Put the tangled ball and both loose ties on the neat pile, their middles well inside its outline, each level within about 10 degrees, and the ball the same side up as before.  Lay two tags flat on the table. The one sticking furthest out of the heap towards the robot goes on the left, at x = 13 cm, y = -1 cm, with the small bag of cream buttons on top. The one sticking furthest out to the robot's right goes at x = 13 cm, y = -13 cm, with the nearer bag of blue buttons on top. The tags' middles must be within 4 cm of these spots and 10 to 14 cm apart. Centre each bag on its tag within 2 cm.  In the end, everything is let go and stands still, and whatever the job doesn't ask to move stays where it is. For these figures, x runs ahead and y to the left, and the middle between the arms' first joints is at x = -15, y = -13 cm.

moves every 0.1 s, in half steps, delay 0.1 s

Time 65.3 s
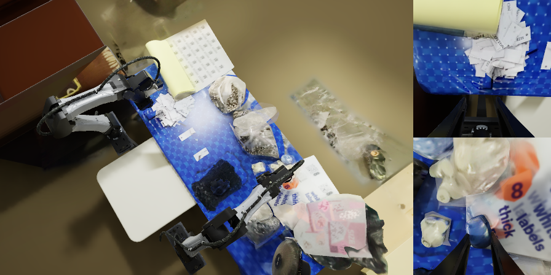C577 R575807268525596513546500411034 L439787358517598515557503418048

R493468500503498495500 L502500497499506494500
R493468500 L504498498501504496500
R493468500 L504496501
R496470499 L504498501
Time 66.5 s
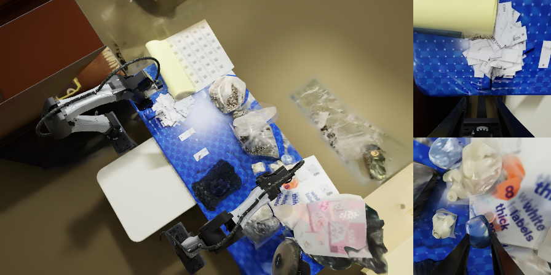C577 R574802268527595514546500411034 L439787358519597514555501417048

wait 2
R485476504505500496500
R467448509510500490500
R437436517515500486500
R417426535521500481500
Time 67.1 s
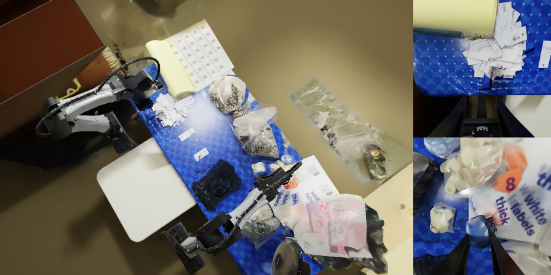C577 R569800266527595515547501412034 L439787358519597514555501417048

R397434545521500483500
R389450544519502491500
R384468543516502494500
R382480542515504496500
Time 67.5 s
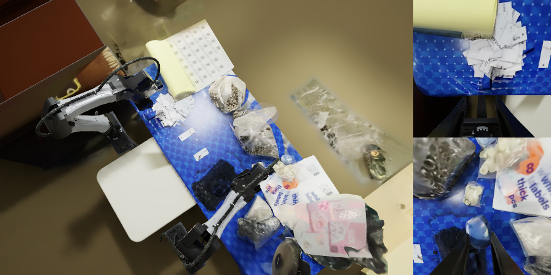C577 R548792273529593524552506415034 L439787358519597514555501417048

R382488547514504498500
R384488553514506498500
R392486566512508501500
R394486575509508501500
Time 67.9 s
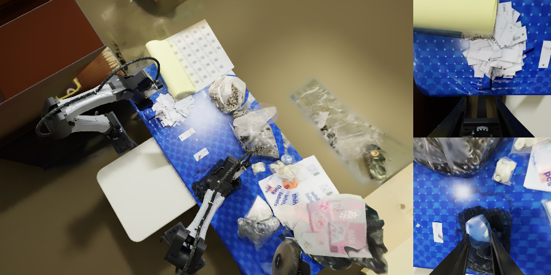C577 R525792281526592529557510418034 L439787358519597514555501417048

R399486581505510503500
R404488589502510504500
R417502583499510504500
R425514572497510505500
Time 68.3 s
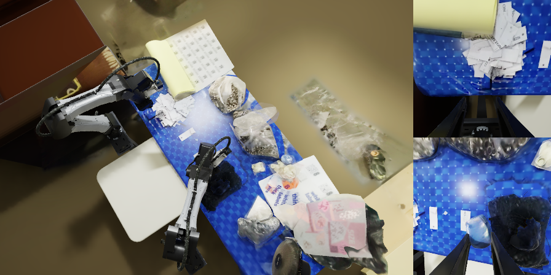C577 R506790295522592532559513420034 L439787358519597514555501417048

R450534550490510503500
R466546537484512501500
R488564521481510499500
R499572512478510497500
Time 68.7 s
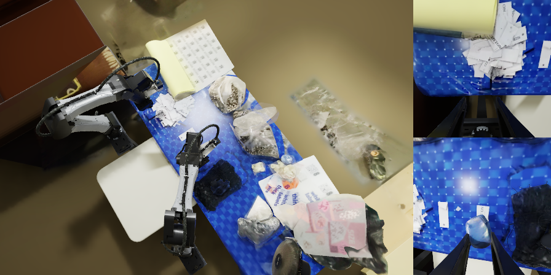C577 R498797301519595525558510419034 L439787358519597514555501417048

R505564506481508496500
R507552507486506495500
R506536509492504494500
R506530509493504495500
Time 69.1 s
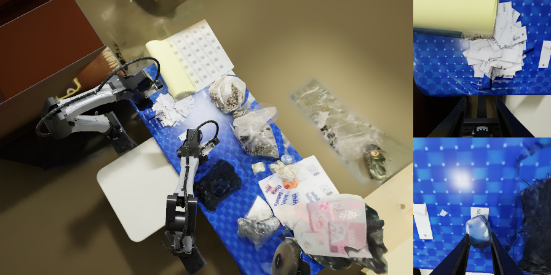C577 R498807300518597515556502417034 L439787358519597514555501417048

R506520512496504495500
R505512513499504494500
R506504512500504493500
R506502512502504494500
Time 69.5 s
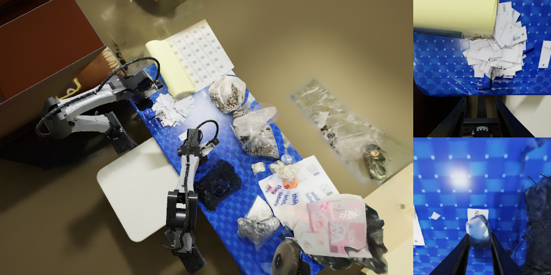C577 R498809300518598513556500417034 L439787358519597514555501417048

R506502512502504494500
R506502512502504494500
R505502511
R503502507
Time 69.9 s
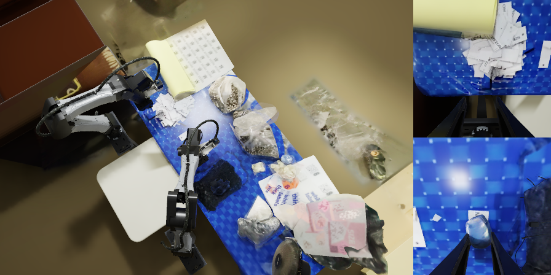C577 R498809301520597513555500417034 L439787358519597514555501417048

R502502504
hold
hold
hold
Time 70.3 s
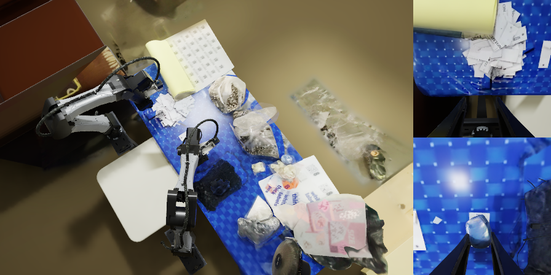C577 R499810302521597513555499416034 L439787358519597514555501417048

hold
hold
R500500500499498502517
R500500500499498502517
R500500500499498502511
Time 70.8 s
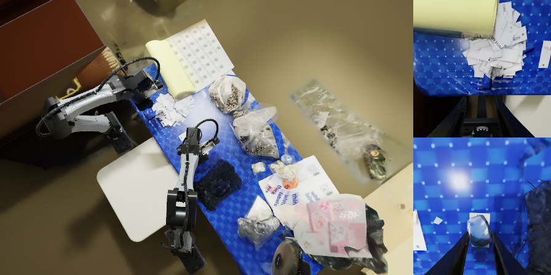C577 R499809302521597514555500416050 L439787358519597514555501417048

hold
R498502496
R498502496
R500474497504500501500
R500446497513500499500
R506412492523500499500
R511380488533500499500
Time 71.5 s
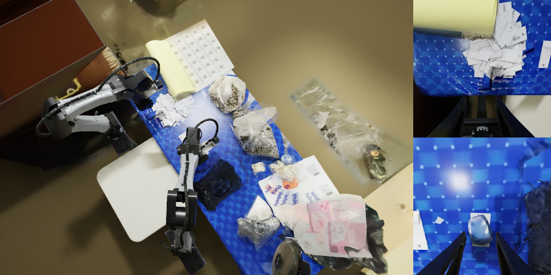C577 R499807302521596516555502416051 L439787358519597514555501417048

R533390474532504493500
R554416465527508490500
R589452443521514483500
R612468427519518477500
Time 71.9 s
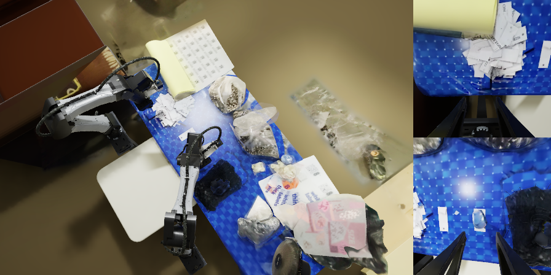C577 R505792297525593528552512416051 L439787358519597514555501417048

R632478427520520472500
R642478441523518470500
R650490464520518472500
R654502479513516475500
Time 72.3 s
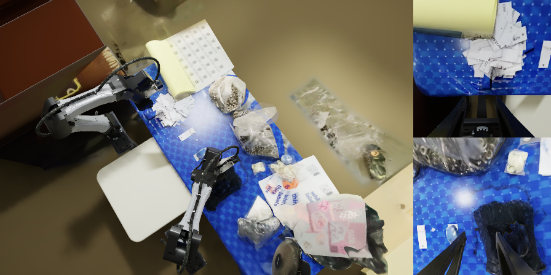C577 R526793284537588528542511410051 L439787358519597514555501417048

R654506500504516483500
R652518514496516492500
R639516529495514497500
R619508532497512498500
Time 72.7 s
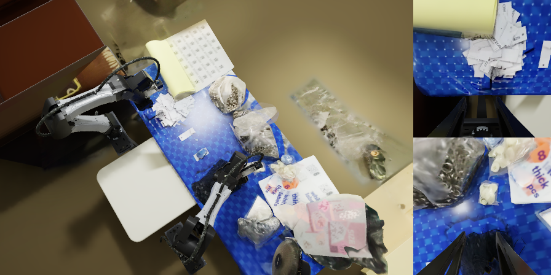C577 R551797284544587522531508405051 L439787358519597514555501417048

R584508523494508501500
R563510515493506503500
R534506504493504503500
R514502498
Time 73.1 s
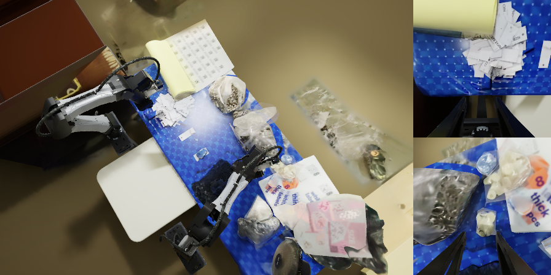C577 R564799288545588518527505404051 L439787358519597514555501417048

R502498494
R502496497
R506494499
R506494499
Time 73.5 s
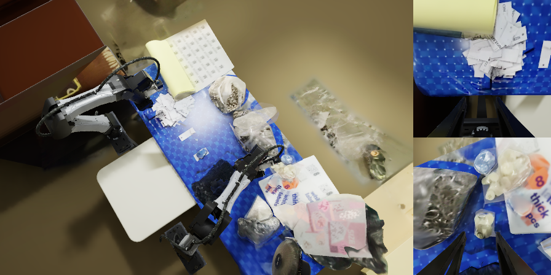C577 R563800287544589516527504404051 L439787358519597514555501417048

R504494501
R504494501
R506496499
R506496499
R503496500
R502496501
hold
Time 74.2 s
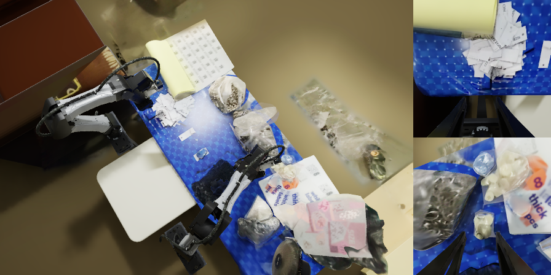C577 R564799287544588516527504404051 L439787358519597514555501417048

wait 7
R502516501499498502500
R503534500498498503500
R502552497494496505500
R502570494490496508500
R499574492488496511500
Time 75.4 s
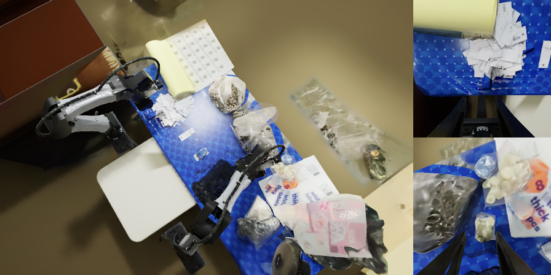C577 R565802288545588516528504404051 L439787358519597514555501417048

R497566490490498510500
R496548492491498509500
R498538496495500507500
R497536498495500507500
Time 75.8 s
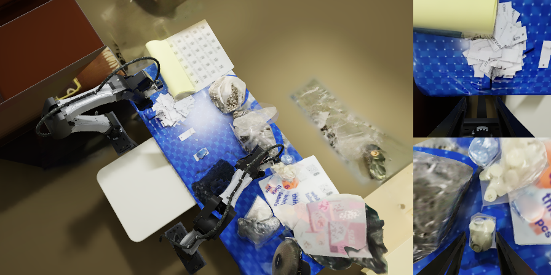C577 R565808287542590513528500404051 L439787358519597514555501417048

R497536498495500507500
R497532498495500507500
R497526498495500507500
R497522498497500505495
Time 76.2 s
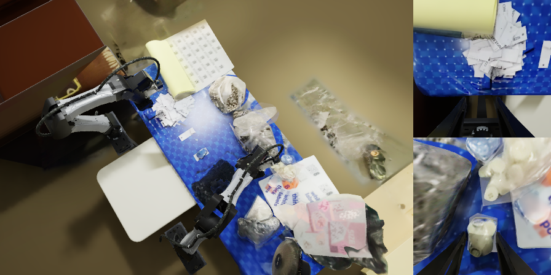C577 R565810287541590512528500404051 L439787358519597514555501417048

R495520497497500505495
R493522493495500507493
R493522493495500507493
R495520494497500505493
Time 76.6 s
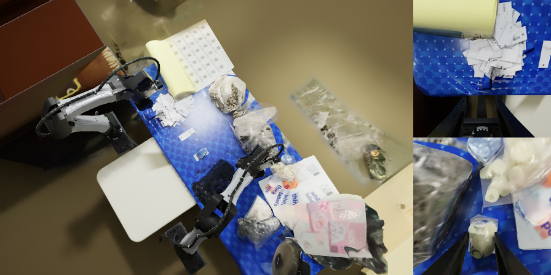C577 R565811287541590512528500404041 L439787358519597514555501417048

R495514494498500506493
R495514494499500504493
R495514494497500505493
R495512494498500503493
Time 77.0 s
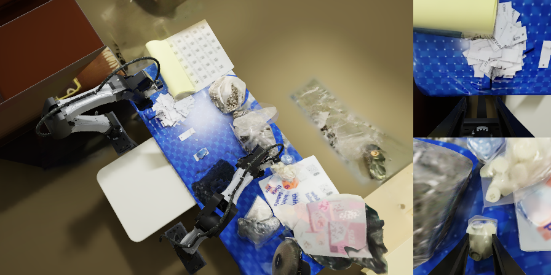C577 R565811287541590512528500404035 L439787358519597514555501417048

R495512494498500503495
R493498493499500502495
R493482493503500500506
R493466493505500496500
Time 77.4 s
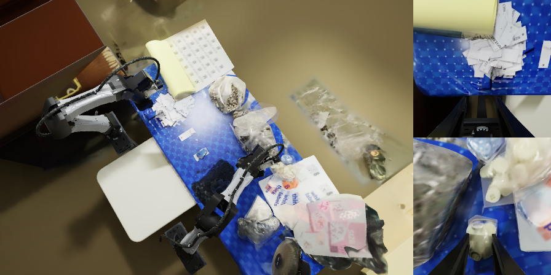C577 R565811287541590512528500404035 L439787358519597514555501417048

R493448493508500496500
R495442494509500494500
R498434499510498492500
R501434506511498491500
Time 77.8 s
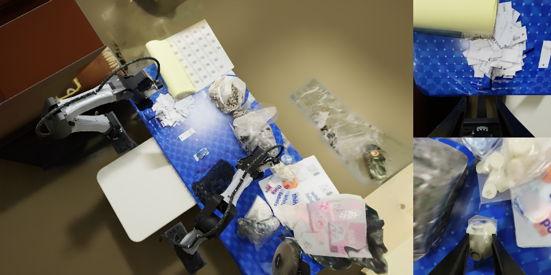C577 R564810285540591512528500404035 L439787358519597514555501417048

R501438508511498491500
R503446507510498492500
R503452507509498491500
R503452507509498491500
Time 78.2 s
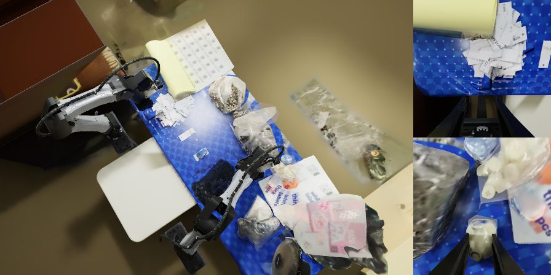C577 R564809286540591513528501404035 L439787358519597514555501417048

R503452507509500491500
R503454510509500491500
R504466508507500493500
R501486506
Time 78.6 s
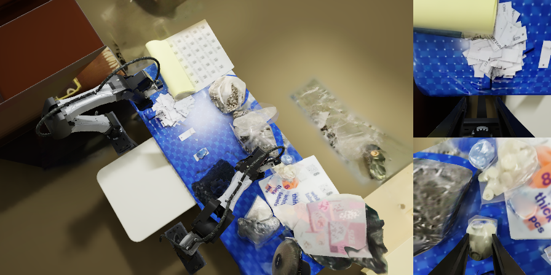C577 R565803286543589516528504404035 L439787358519597514555501417048

R502500501
R502506501
R503504502
R503504502
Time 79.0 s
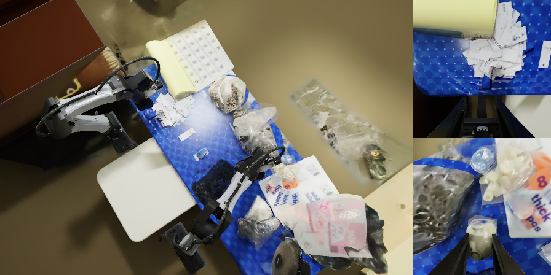C577 R565802286543589516528504404035 L439787358519597514555501417048

R502504501
R503504500
R501504498
R501506498
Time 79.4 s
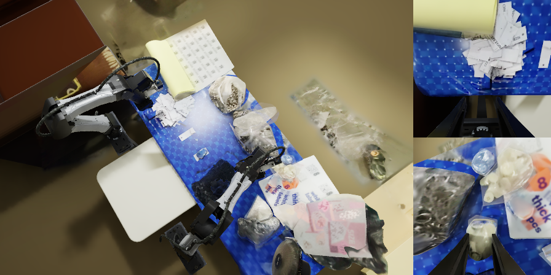C577 R565802286544588517528504404035 L439787358519597514555501417048

R501504498
R500504500
R482482497502500497500
R465458495509500494500
R428440488513498492500
R401416494522498489500
R382418501525490488500
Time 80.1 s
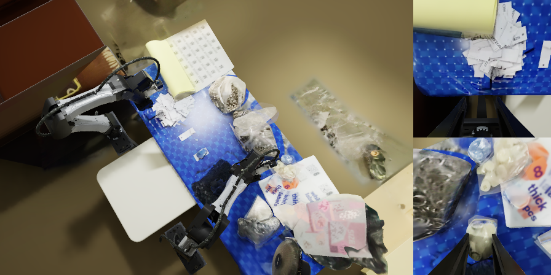C577 R555799283544588518530505405035 L439787358519597514555501417048

R375434498523486492500
R373462506516484494500
R373478518514484498500
R375486546510486500500
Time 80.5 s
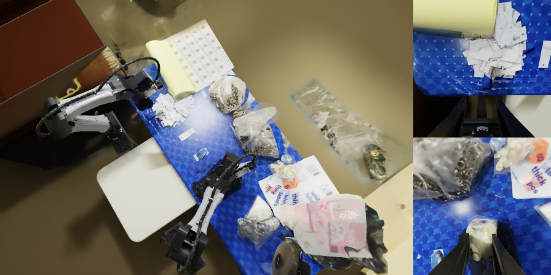C577 R533792283545584530541511409035 L439787358519597514555501417048

R376488565506490502500
R384486582502494504500
R391488592498496506500
R398494597495498507500
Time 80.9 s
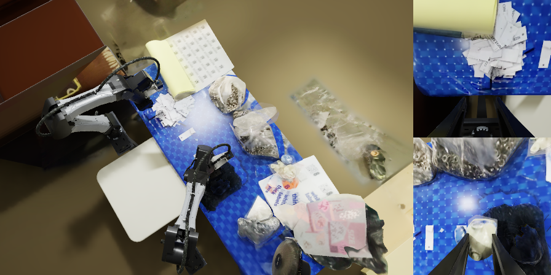C577 R512790297540584537550514414035 L439787358519597514555501417048

R401498592493500507500
R400500591491498506500
R401500589489498505500
R408506579488498504500
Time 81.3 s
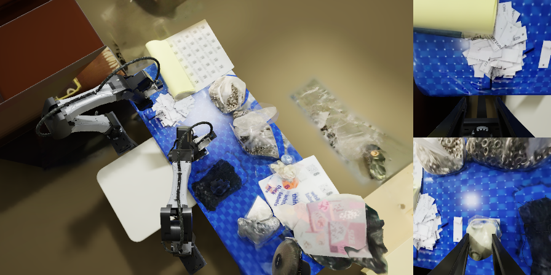C577 R492790318535586538554515417035 L439787358519597514555501417048

R417512569488498504500
R437534544482500502500
R456550528478502499500
R477572506475502497500
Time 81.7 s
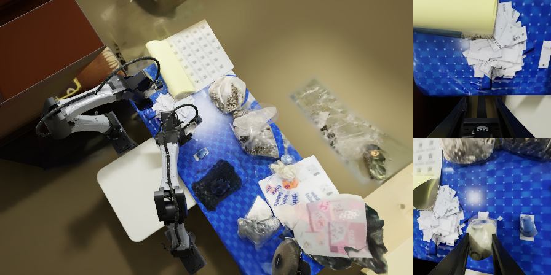C577 R482793328532587536556513418035 L439787358519597514555501417048

R491584491473502496500
R499576484478502497500
R500558490482502497500
R498540496490502498500
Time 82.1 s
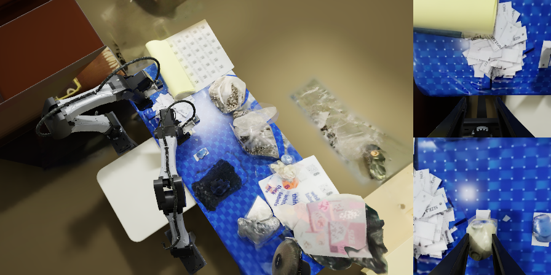C577 R481806327534591526556503417035 L439787358519597514555501417048

R498532499491502499500
R498520499494502498500
R498512499
R498506499
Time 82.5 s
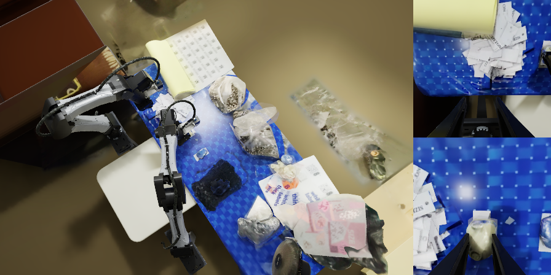C577 R481809327534591523556501417035 L439787358519597514555501417048

hold
hold
hold
R498504496
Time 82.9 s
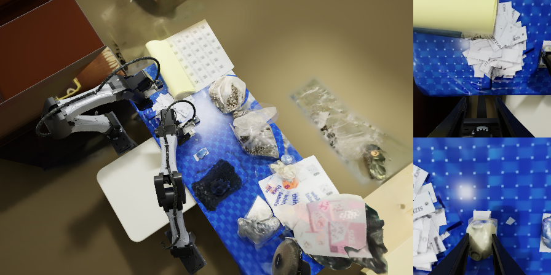C577 R481809328534591524555501417035 L439787358519597514555501417048

R497504493
R497504493
hold
hold
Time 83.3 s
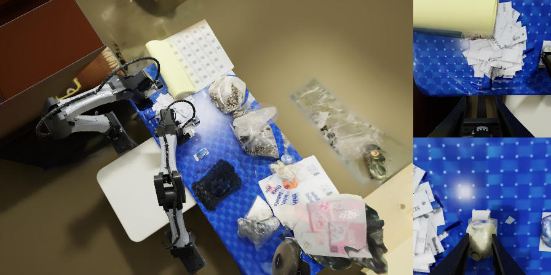C577 R481810327535591522555499416035 L439787358519597514555501417048

hold
hold
R502498501500500500517
R502498501500500500517
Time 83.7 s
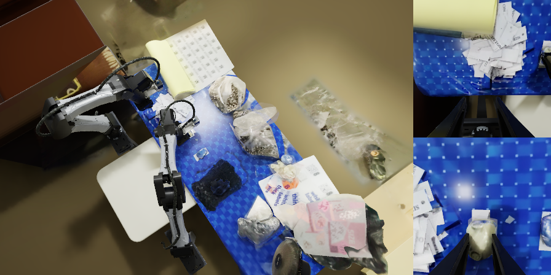C577 R481810327535591522555499416041 L439787358519597514555501417048

R502500501500500500511
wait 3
R501478498504500501500
R501452498509500501500
R505420486513500502500
R510388472517500504500
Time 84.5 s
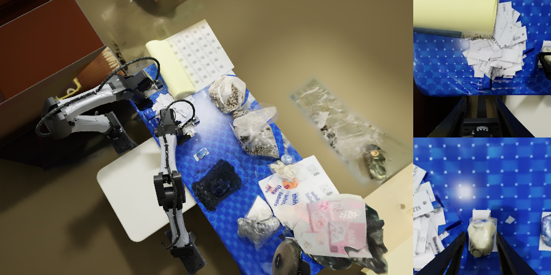C577 R481809326535591522555499416052 L439787358519597514555501417048

R521370442513500506500
R532368420507500507500
R537390394497498508500
R545412380489498509500
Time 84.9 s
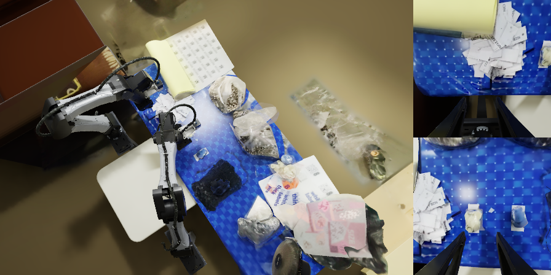C577 R484791317534590526554504416052 L439787358519597514555501417048

R538434387486496510500
R528444397486496510500
R516458421489494509500
R509468435491494509500
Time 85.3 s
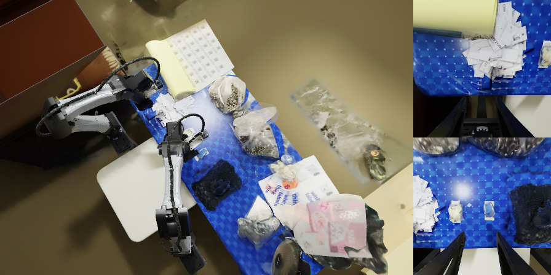C577 R491782302533592520554499416052 L439787358519597514555501417048

R504480456494496508500
R499486470497496508500
R498488482500496507500
R496488485501498506500
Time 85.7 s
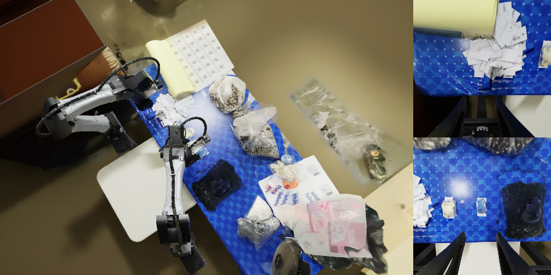C577 R492781298532593518555497416052 L439787358519597514555501417048

R498488486501498506500
R498486486503498507500
R498486489504498505500
R500490493
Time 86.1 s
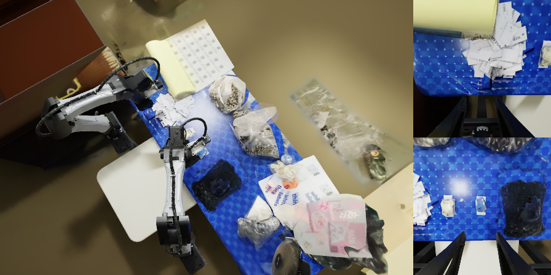C577 R491779297530594518555498417052 L439787358519597514555501417048

R498496499
R499504502
R500504503
R500504503
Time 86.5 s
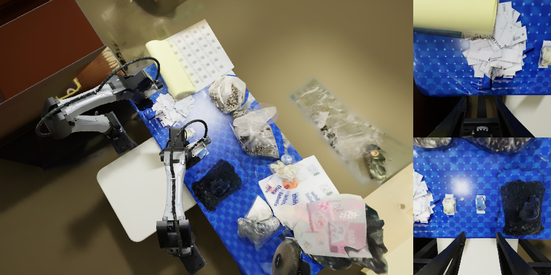C577 R491778296529594519556500417052 L439787358519597514555501417048

R500504503
R500504503
R500502503
R500502503
